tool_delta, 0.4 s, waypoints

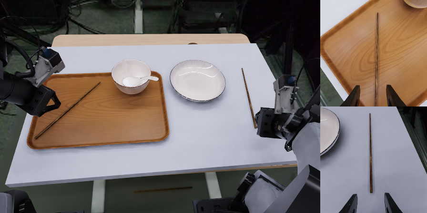R 308 485 331, 5 72 69, 100 0 -7, 41. L -258 474 357, 25 87 42, 85 1 -53, 41. Camera 550, 4 80 59, 100 -5 0

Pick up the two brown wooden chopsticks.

R484501548501502500499 L492507554498502502499
